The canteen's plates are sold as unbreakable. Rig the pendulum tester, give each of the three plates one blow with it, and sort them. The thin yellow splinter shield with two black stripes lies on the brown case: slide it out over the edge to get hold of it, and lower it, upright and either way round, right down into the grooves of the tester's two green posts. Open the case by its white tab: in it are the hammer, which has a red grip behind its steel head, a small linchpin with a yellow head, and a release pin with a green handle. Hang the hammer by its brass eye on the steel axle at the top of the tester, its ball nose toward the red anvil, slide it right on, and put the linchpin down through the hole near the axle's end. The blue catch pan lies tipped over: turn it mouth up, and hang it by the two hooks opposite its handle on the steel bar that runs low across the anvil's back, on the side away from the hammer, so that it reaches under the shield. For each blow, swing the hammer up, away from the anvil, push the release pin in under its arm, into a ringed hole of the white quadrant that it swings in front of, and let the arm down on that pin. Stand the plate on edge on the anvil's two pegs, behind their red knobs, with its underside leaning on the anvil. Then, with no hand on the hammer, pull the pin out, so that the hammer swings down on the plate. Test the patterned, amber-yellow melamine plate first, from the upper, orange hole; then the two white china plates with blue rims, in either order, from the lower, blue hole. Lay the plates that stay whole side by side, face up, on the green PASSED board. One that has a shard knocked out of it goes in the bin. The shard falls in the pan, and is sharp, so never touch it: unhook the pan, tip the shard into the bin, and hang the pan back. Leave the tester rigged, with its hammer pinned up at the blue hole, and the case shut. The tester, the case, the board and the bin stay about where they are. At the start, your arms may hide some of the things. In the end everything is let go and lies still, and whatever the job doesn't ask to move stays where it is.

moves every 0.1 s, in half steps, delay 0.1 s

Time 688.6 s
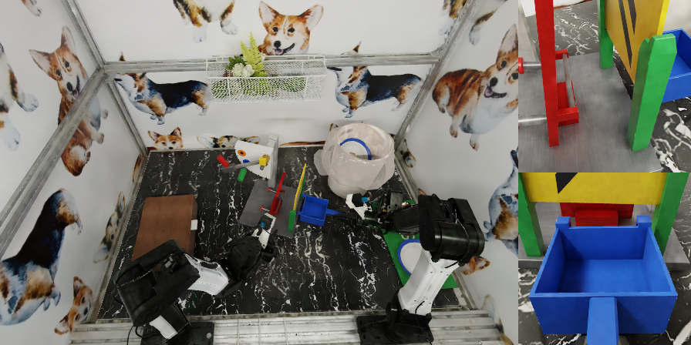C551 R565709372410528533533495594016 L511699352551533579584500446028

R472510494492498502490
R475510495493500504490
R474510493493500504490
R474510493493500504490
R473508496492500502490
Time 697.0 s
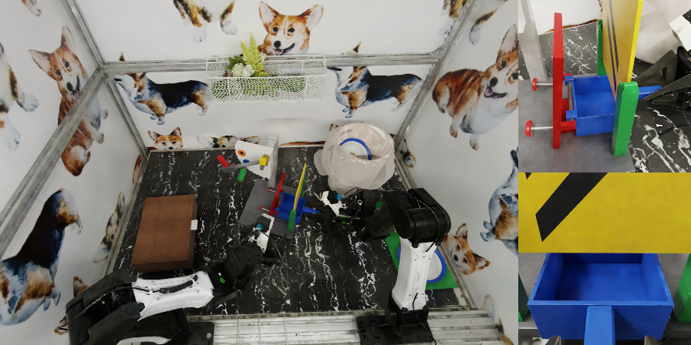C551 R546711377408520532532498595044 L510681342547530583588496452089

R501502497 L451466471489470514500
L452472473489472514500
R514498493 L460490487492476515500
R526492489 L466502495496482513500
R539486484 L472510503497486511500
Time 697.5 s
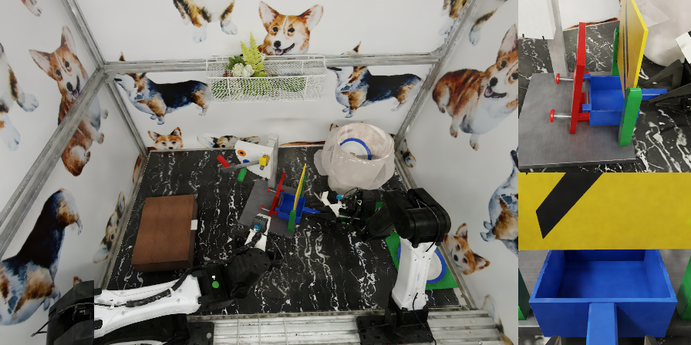C551 R546712377408521532532499595044 L506674337537535586592497462091

R545482479 L479506504499490507500
R553476472 L486500503500492504500
R552474466 L488496504501494502500
R552456462496496502500 L490496503501494502500
R550440458495494503500 L490494503501494502500
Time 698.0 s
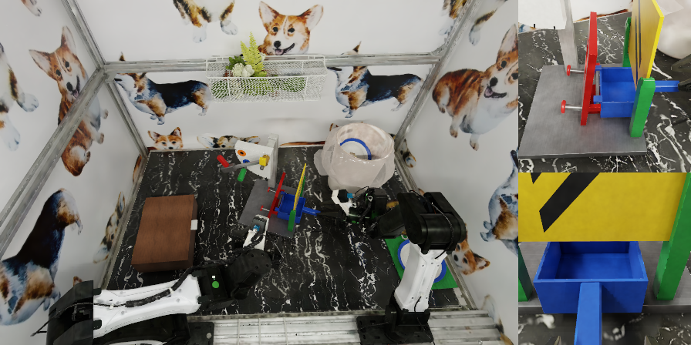C551 R556706376409522535535496594044 L505675337534537586593499463091

R534454462495494503500 L490494503501494502500
R529450460492496502500 L490494503501494502500
R527446461490498503500 L491494505503494501500
R528446467493500504500 L493492504503494501500
R524430467496506505500 L493492504503494501500
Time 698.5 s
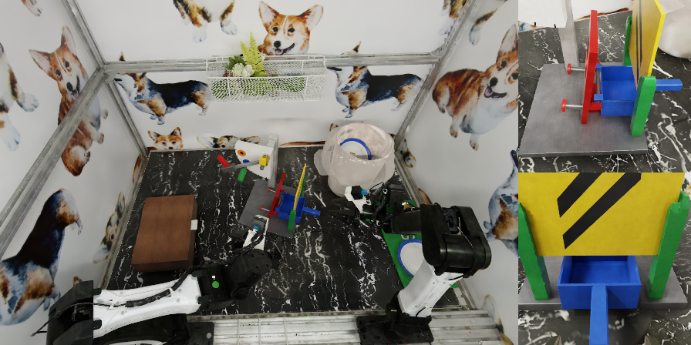C551 R562694372409522536536496593044 L504675337534538586593499464091

R517428464494512505500 L493492504503494501500
R512432462491514505500 L493492504
R511432460489522506540 L493492504
R510436463485528506540 L495494503
R511446465482532505523 L496494502
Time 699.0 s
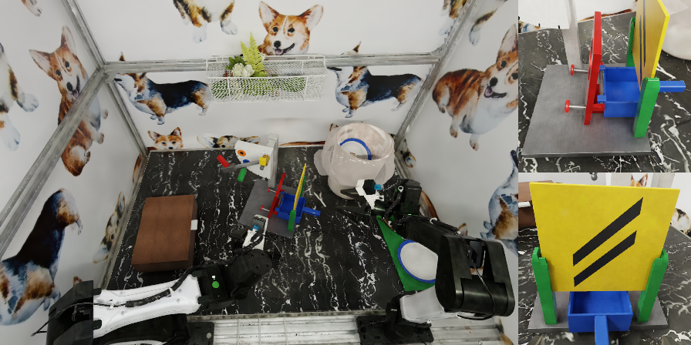C551 R564678366412519543543492590084 L504675337532537587594499465091

R510446472484532504509 L498496501
R511458478482530505508
R510474481479528504500
R507486483479524504500
R506492486481520503500
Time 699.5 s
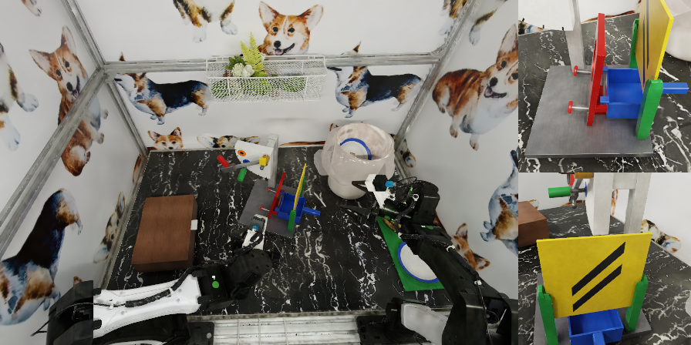C551 R565664362420518557556492582091 L503675337532537587594500466091

R507494487484518504500
R507494492488514502500
R505492493490512503500
R503490494492510502500
R503484494494510501500
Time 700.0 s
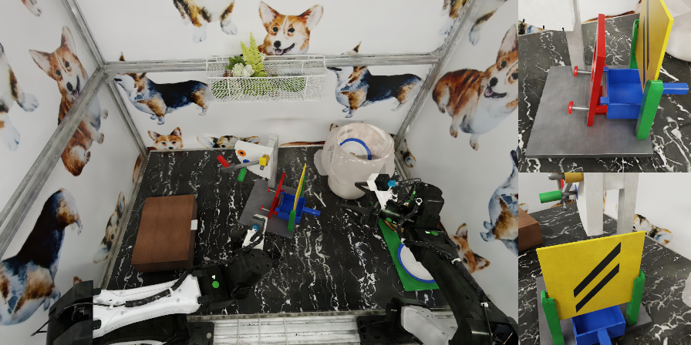C551 R565662360423520561562498578091 L503675337532537587594500466091

R503480494496510500500
R504482495498510501500
R503490496498508501500
R504496498496506502500
hold
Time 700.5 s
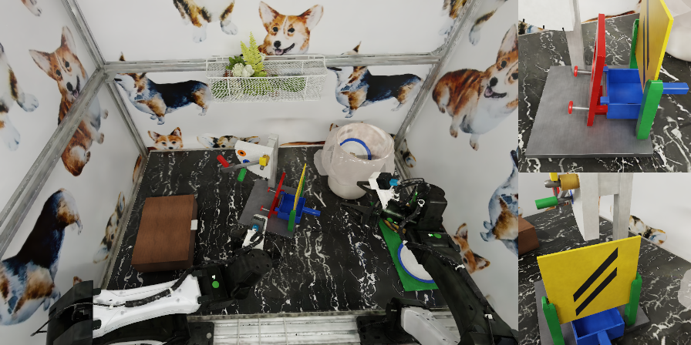C551 R565660359425520564565498576091 L503675337532537587594500466091

hold
hold
hold
hold
hold
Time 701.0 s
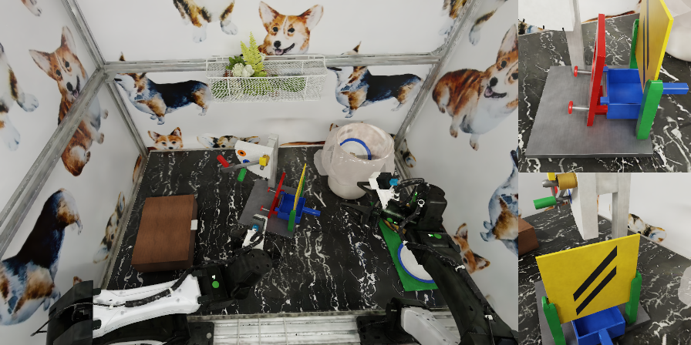C551 R566660359426521564565499576091 L503674337532537587594500466091

hold
hold
hold
hold
hold
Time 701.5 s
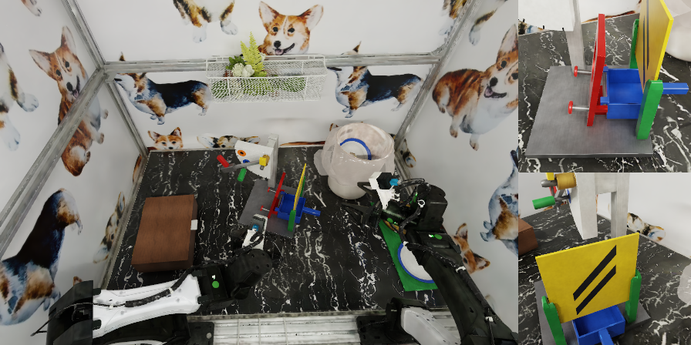C551 R566660359426521564566500575091 L503674337532537587594500466091

hold
hold
hold
hold
hold
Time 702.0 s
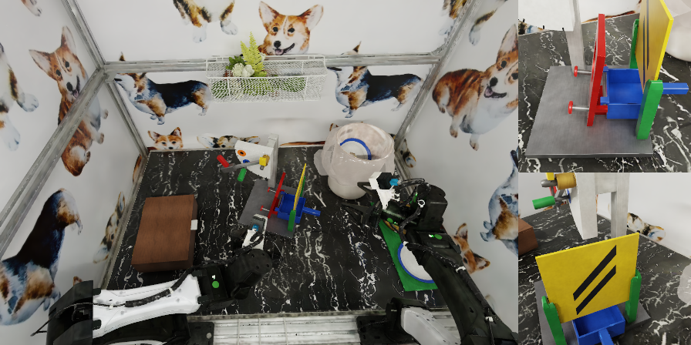C551 R566660359426521564566500575091 L503674337532537587594500466091

hold
hold
hold
hold
hold
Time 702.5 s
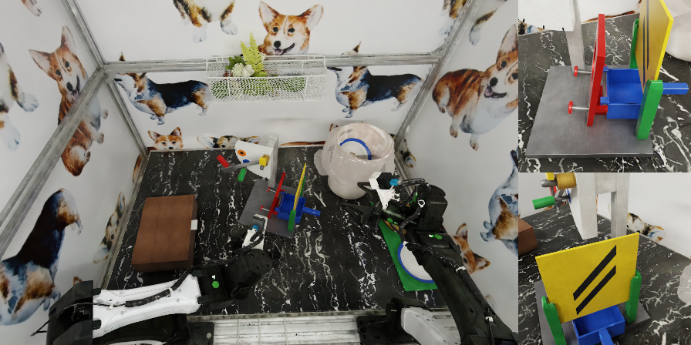C551 R566660359426521564566500575091 L503674337532537587594500466091

done
